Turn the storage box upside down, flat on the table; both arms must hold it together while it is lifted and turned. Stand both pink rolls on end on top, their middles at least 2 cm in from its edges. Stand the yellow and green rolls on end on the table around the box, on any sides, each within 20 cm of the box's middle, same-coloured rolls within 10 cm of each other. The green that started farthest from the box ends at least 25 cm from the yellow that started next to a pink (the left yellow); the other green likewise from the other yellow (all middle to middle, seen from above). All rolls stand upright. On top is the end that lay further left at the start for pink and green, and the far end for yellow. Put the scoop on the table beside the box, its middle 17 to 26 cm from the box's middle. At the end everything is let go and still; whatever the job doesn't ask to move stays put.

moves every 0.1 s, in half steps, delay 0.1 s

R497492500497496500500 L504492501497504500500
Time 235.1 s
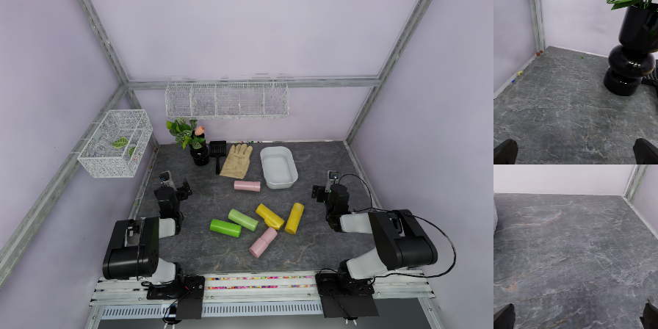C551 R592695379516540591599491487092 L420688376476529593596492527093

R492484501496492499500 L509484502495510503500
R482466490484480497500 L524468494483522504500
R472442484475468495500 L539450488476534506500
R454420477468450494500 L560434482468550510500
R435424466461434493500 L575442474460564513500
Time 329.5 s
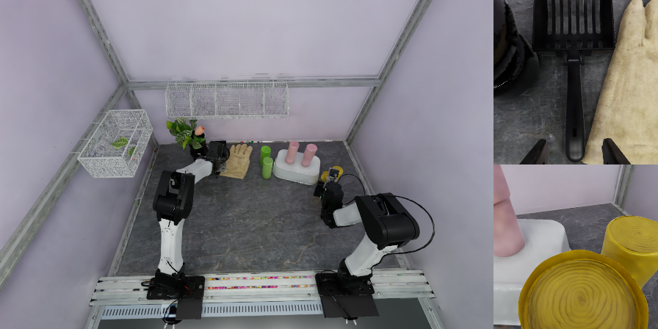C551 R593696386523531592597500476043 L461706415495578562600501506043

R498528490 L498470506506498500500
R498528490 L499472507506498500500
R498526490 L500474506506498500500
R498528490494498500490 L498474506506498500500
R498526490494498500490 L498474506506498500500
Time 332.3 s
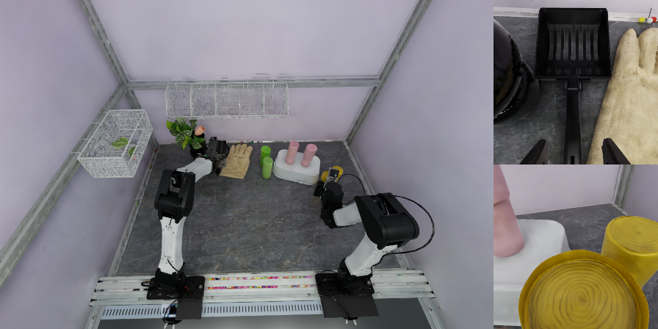C551 R593696386523531592597500475043 L460708423495573568600499508043

R495526490494498500490 L501584524497504500500
R495528490493498499490 L505556522500504500500
R495528490493498499490 L504534520500504500460
R495526490493498499490 L503530515500502500460
R496528492494498500490 L501534508497502500480
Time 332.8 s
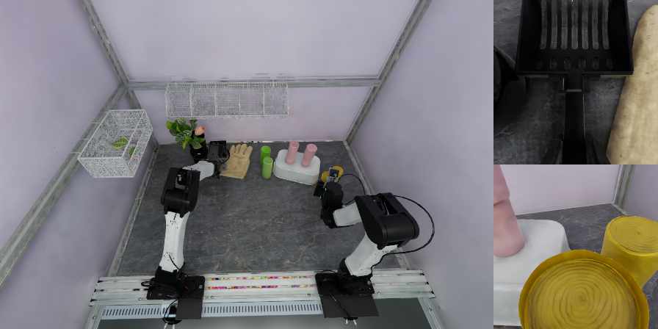C551 R593696386523531592597500475043 L461715425495573568600499508019

R498526490494498500490 L500540506497502500482
R498528490494498500490 L500540506497502500482
R495526490494498500490 L500540506497504500482
R495528490493498499490 L500540506
R495528490493498499490 L500540506
R495526490493498499490 L503514497493502502490
R495528490494498500490 L505486488489502504490
R495528490494498500490 L507462485489500504490
R498526490494498500490 L510440488489500504490
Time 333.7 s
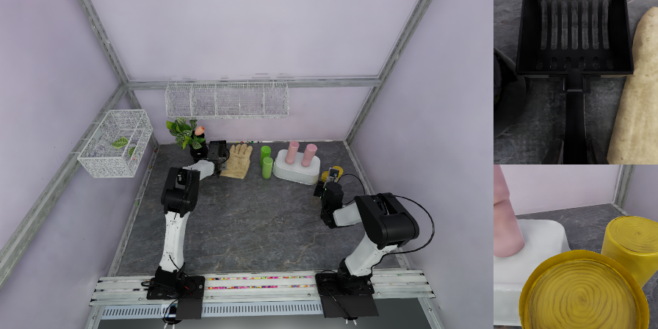C551 R593696386523531592597500475043 L460714425495576565600500508019

R496526492494498500490 L511422493493500502490
R495528490493498499490 L513404500
R495526490493498499490 L509424505503500500490
R495528490493498499490 L505454507
R496528492494498500490 L500482500
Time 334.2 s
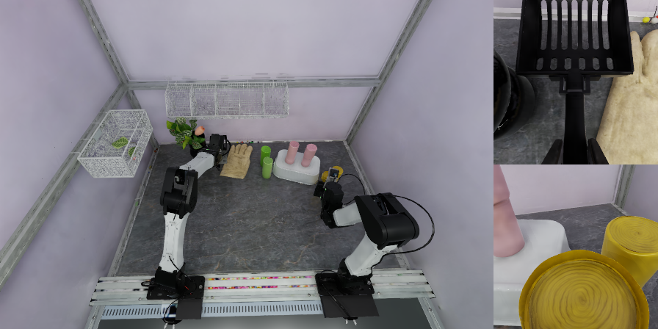C551 R593696386523531592597500475043 L462703427495576565600501507019

R495528490494498500490 L500494497
R495526490494498500490 L500494497
R495526490494498500490 L500494500
R498528490493498499490 L500492500
R498528490493498499490 L502492501
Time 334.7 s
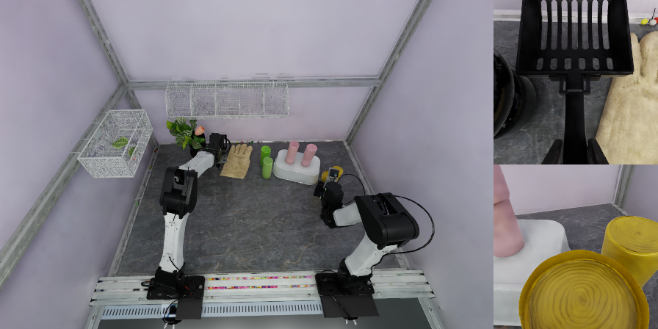C551 R593696386523531592597500475043 L462703426494577564600501507019

R495526490494498500490 L502492501
R495528490494498500490 L502492501
R495528490494498500490 L500492503
R495528490493498499490 L500492503
R495526490494498500490 L502492501
R495526490493498499490 L502492501
R498528490493498499490 L502494501
R498528490493498499490 L499494502
R498528490494498500490 L500494500
R495526490494498500490 L502494501
R495526490494498500490 L502494501
R495526490494498500490 L500494500
R495528490494498500490 L502494501
R495528490493498499490 L502494501
R495526490493498499490 L502494501
R498526490493498499490 L500494500
R498526490494498500490 L500494500
R498526490494498500490 L499494502
R496526489494498500490 L502494501
R495526490493498499540 L507480498500502500490
R498526490493498499540 L515464495
R498518490494498500534 L527460484504506498490
R498502493 L539456473508508496490
R495492496 L548454444508514496490
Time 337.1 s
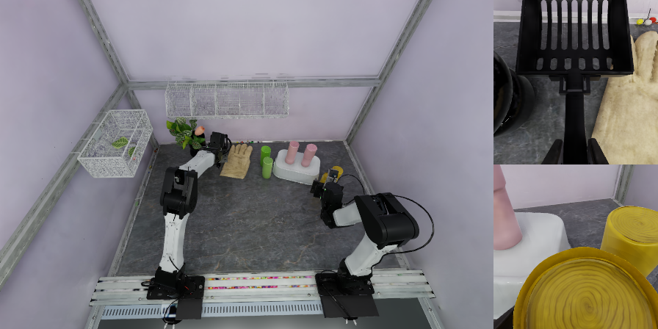C551 R593698385523534591597499475082 L464701424496577564600501505019

R495482496 L555454423510520495490
R493480486503500500500 L561456394505532497490
R495486475500502500500 L565456374504542498490
R492484451498502499500 L560470352493556502490
R489480430496504499500 L556486338485566505490
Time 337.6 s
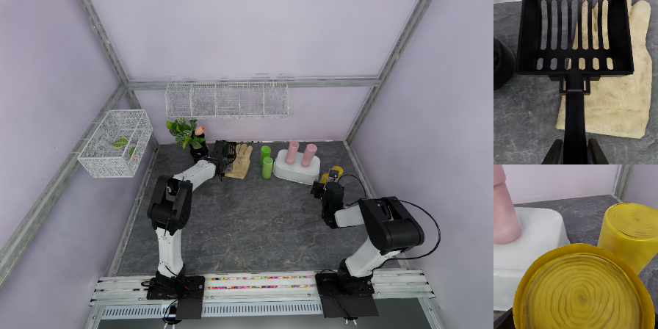C551 R593697380523538590597497476082 L475694398509578561599501483019

R474470407485488496500 L554494344485574505490
R463462395475474492500 L553502345482580506490
R459452400462452486500 L558506358483584504490
R456456407449432483500 L562504366487586502490
R453466413442420482496 L570506381490590499490
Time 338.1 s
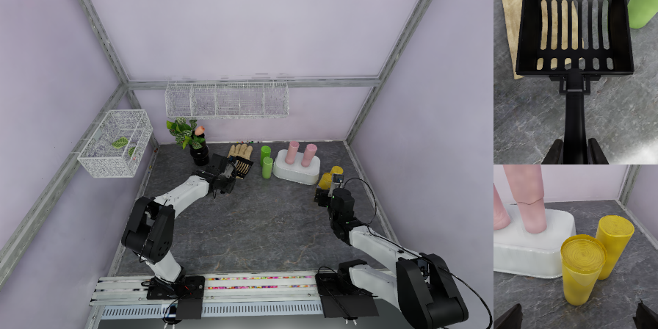C551 R587681365509542590600493493082 L483691375529582549584502446019

R449464412444414486500 L576508389493590496490
R436476406449408496493 L589514420494592492490
R428478405454404508495 L600520441496592489490
R430468412470408519500 L611526466497590485490
R431450420487412531500 L619530483499590483490
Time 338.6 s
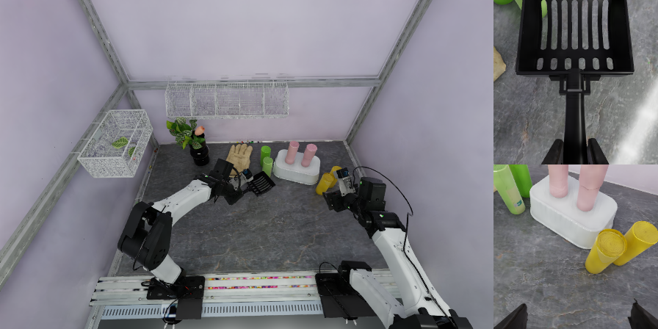C551 R583667351470564571591496542074 L501693363553582524542500409019

R442454435501434527500 L628536501498584480490
R455458448512454520500 L633542511498578477490
R470478474515474510500 L627552521496560483490
R486492498514488502500 L617562523492546488490
R495502509507494501500 L582576517496526492490
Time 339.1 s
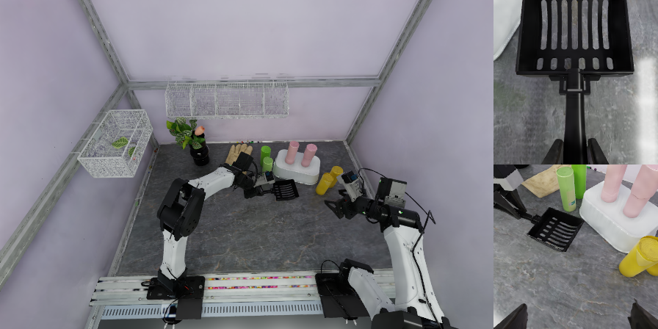C551 R579663344453559565582502558074 L523701371563577505507500400019

R497508510502494501500 L552590513498514493490
R497502510 L517590499497506495490
R495500509503496503500 L504584498497504495490
R495498509503496503500 L498574490495504496490
R495498509504496501500 L499566489493504496490
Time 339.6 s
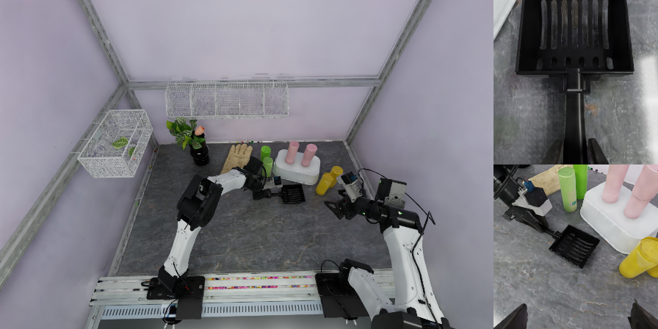C551 R579664344453560564581502558074 L530714374565576504503503400019

R495498509504496501500 L498546487493504499490
R496496507506496502500 L493538484489502501490
R498498509 L490536481489502504490
R495498509503496503500 L490536481489502504490
R495498509 L490536481489502504490
R495498509503496503500 L490536481489502504490
R496496507506496502500 L488536480487502502490
R495496509506496502500 L490536481489502504490
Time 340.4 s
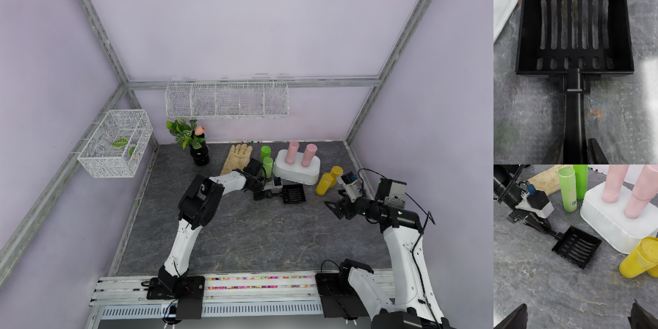C551 R579664344453560564581502558074 L530715375567574504502503400019

R495496509506496502500 L490534481489502504490
R495498509503496503500 L490532481489502504490
R495498509503496503500 L490532481490502505490
R495498509503496503500 L490532481489502507490
R495496509506496502500 L490532481489502507490
R496496507506496502500 L490532481489502507490
R495496509506496502500 L490532481489502507490
R495498509503496503500 L490532481489502507490
R495498509503496503500 L490532481489502507490
R495498509503496503500 L489530482490502505490
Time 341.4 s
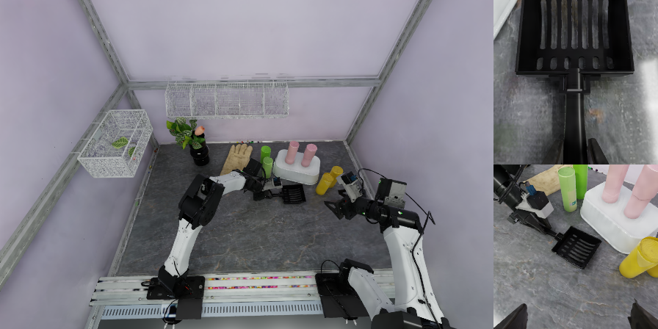C551 R579664344453560564581502558074 L531715374568573503502502400019

R495496509506496502500 L489528485492500506490
R496496507506496502500 L490526487492500506490
R495496509506496502500 L490526487492500506490
R495498509503496503500 L490526487492500506490
R495498509503496503500 L490526487492500506490
R495498509503496503500 L490526487492500506490
R495496509506496502500 L490526487492500506490
R496496507506496502500 L490526487492500506490
R495496509506496502500 L490526487493500505490
R495498509503496503500 L490526487492500506532
R495498509503496503500 L490526487492500506532
R495498509503496503500 L490524487493500505525
R496496507506496502500 L495510493
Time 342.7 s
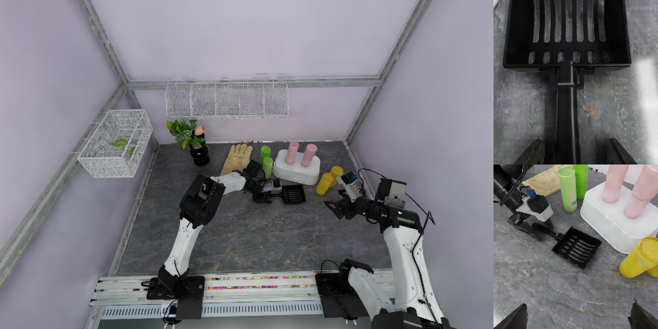C551 R579664344453560564581502558074 L530717373567574501501500400050

R496496507506496502500 L494512495
R494496508506496502500 L494512495
R495498509503496503500 L488498492
R495500509503496503500 L481484492495500503500
R495500509 L469452490495500503500
R495496509506496502500 L461418488493502502500
R495498509503496503500 L443374483495496503500
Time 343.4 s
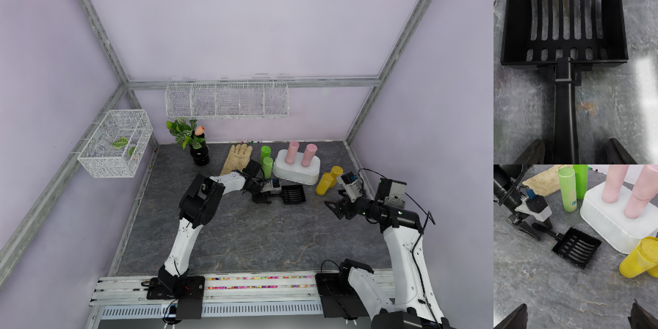C551 R579664344453560564581502558074 L527717371565576497500496400050

R495498509 L438334487498492499500
R495498509503496503500 L429312497515476492500
R496496507506496502500 L415316501526462488500
R496496507506496502500 L394346483524452484500
R494496508506496502500 L386368477523446483500
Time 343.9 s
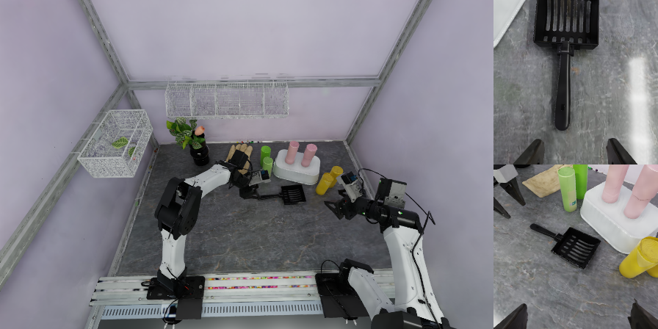C551 R579664344453560564581502558074 L509694366563577507516497401050

R495498509503496503500 L384386472522442480500
R495500509 L386390471524442478500
R495498509 L400400473524446478500
R495496509506496502500 L412408477522452480500
R496496507506496502500 L436432477514466486500
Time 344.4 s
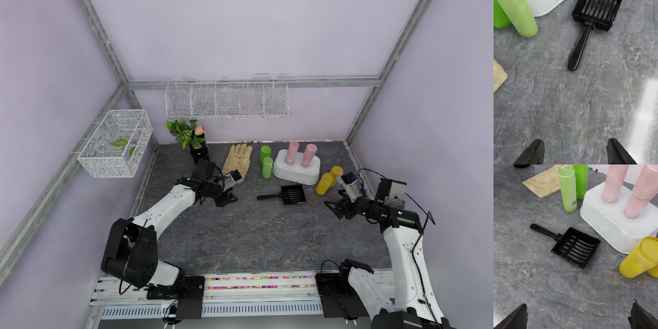C551 R579664344453560564581502558074 L483680355560572535550500414050

R495498509503496503500 L451452474506476490500
R495498509503496503500 L474460481505488491500
R495498509503496503500 L488462487506494492500
R496496507506496502500 L502458501512500492500
R495496509506496502500 L511456512518502491500
